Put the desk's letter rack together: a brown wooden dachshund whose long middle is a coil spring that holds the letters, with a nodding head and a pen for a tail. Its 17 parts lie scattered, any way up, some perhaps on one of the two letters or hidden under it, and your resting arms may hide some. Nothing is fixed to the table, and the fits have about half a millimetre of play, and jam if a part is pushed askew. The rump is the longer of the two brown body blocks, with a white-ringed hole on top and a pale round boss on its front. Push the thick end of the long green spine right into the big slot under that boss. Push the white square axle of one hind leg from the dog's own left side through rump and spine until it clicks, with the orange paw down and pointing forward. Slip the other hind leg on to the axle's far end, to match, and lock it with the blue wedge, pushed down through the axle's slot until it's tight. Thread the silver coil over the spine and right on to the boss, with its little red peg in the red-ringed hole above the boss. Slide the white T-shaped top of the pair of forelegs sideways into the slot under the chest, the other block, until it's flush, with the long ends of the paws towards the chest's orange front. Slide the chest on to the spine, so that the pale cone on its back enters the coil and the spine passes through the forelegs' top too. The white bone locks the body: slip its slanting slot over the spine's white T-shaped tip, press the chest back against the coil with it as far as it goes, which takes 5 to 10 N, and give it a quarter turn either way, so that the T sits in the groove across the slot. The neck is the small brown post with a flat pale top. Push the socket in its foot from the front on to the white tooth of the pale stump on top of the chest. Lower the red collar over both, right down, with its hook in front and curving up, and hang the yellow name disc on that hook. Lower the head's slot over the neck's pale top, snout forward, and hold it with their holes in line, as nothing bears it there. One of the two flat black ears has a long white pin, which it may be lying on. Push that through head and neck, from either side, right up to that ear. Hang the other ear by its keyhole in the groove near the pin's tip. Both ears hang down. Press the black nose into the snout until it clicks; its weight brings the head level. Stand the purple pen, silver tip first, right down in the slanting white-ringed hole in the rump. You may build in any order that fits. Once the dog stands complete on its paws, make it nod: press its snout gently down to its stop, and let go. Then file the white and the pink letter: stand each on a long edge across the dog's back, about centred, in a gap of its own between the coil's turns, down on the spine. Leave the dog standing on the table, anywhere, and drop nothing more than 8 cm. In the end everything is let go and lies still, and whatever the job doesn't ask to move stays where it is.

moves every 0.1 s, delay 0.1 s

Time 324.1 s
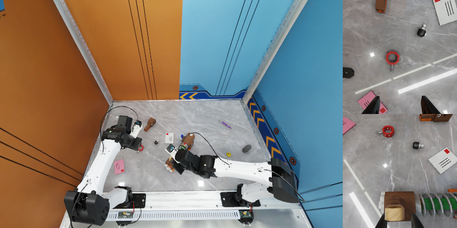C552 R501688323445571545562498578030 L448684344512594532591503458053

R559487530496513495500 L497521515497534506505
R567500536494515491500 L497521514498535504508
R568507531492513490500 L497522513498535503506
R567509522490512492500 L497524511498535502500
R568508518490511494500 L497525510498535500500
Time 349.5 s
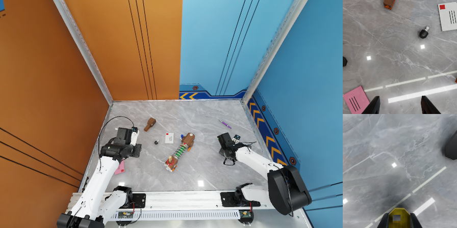C552 R587715343530588536583495444027 L448684335510588547598498482051

R445469497492469487490 L474501472495487499500
R447474489492468484490 L469508480494488501500
R449475485492468483490 L470511486494491501500
R450474480494468482490 L473513492495496502500
R451474478495468482490 L475513495496499501500
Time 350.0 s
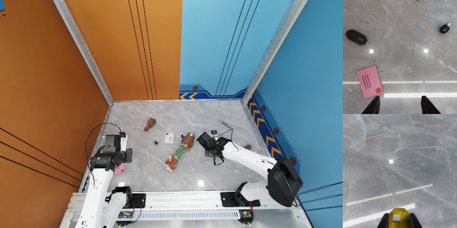C552 R558703340525588540597476493027 L435684327500589546600499504051

R453474474497467482490 L478511496497501501500
R455474472498467482490 L479510498498502501500
R457475469499467481490 L485507500499504500500
R457475468500467481490 L489506501500504500500
R458476466501466481490 L495503503501505500500
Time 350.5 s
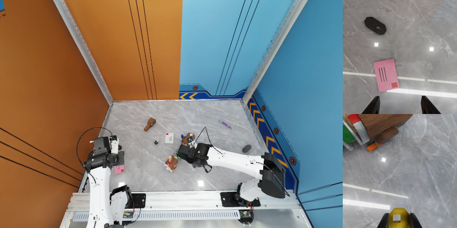C552 R535695326522585547582458539027 L425688324495590543600501510051

R459477465502466481490 L499501504501505499500
R460478465503465481490 L502500504501505499500
R459480466503465481490 L503500504501504499500
R458485469503464481490 L503499504501503499500
R455488472503463480490 L503499504501503499500
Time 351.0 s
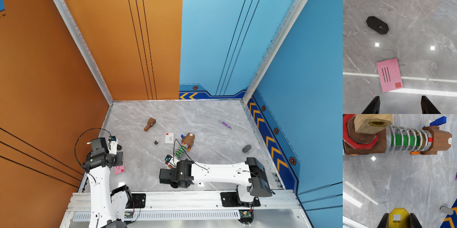C552 R517688311515582556549445568027 L424689324495590543600502507051

R451496482502463480490 L503499504501503498500
R447502491502464480490 L503499504
R446510504501465480490 L502499503
R446514511501466481490 L501498502
R453516516501470484490 L500498501
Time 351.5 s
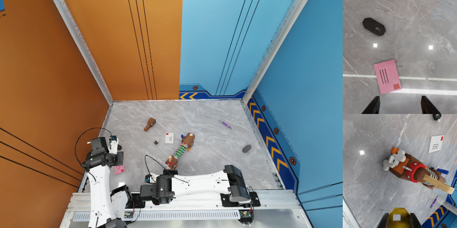C552 R497690303508579560500439580027 L425689325498590543600500505051

R459516518501473487490
R475512519502481492490
R486509519502487496490
R493505515502492500490
R497504512502496501490
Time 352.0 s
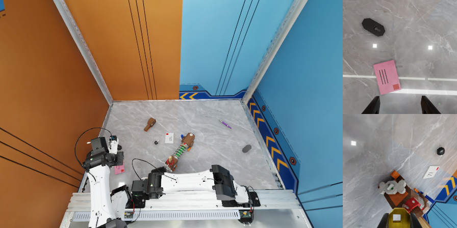C552 R487697309505579561470443576027 L425689325498590543600500505051

R496498508502498503490
R495492505502499505490
R496492504502499505490
R497492504502500504490
R498491504502500504490
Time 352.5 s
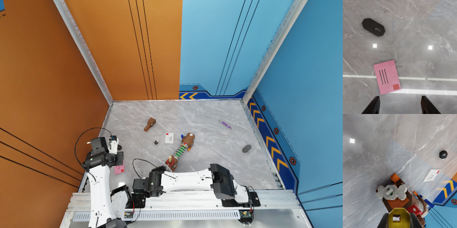C552 R487700310505579561466444575027 L425689325498590543600500505051

R497490504502500504490
R498491503502500504490
R498492503501500504490
R499494502
R499497501
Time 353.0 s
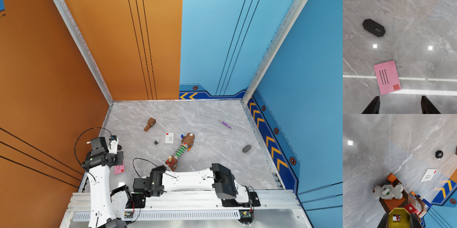C552 R486698311502578563468441574027 L425689325498590543600500505051

hold
R501502499
R501502499
R501502499
hold
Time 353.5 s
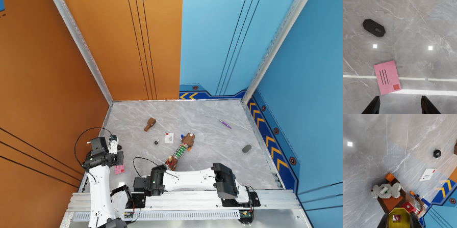C552 R487698312502578563468441574027 L425689325498590543600500505051

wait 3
R501502500
R503504502499499501490
R504504503
R503502504
R499498503
R497498502
R498498500
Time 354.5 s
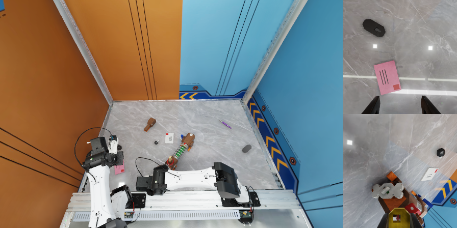C552 R489699313502578563467441574027 L425689325498590543600500505051

R499498500
hold
R500498500
hold
hold
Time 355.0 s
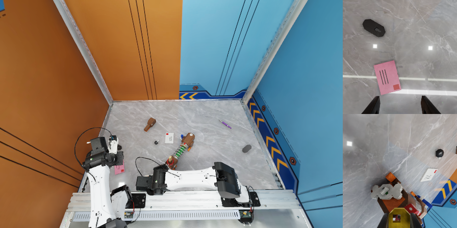C552 R488699313501578563468441574027 L425689325498590543600500505051

hold
hold
hold
hold
hold
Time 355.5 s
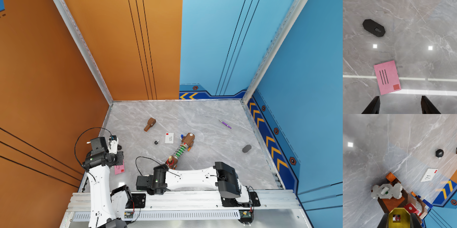C552 R488699313501578562468442575027 L425689325498590543600500505051

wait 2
R500500501
R500501501
R500501502
hold
R501501501
hold
R501500501
hold
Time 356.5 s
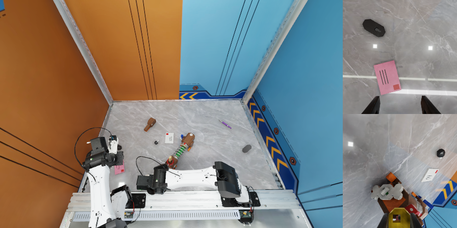C552 R489700313502578562468442575027 L425689325498590543600500505051

R500499501
R501499501
R501499501
R501499502
R500500502
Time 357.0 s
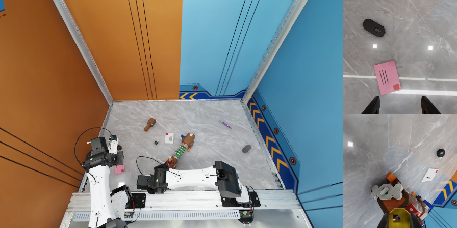C552 R489700313501578562468442575027 L425689325498590543600500505051

R501502503
R502503503
R504504505
R504504506
R503503505
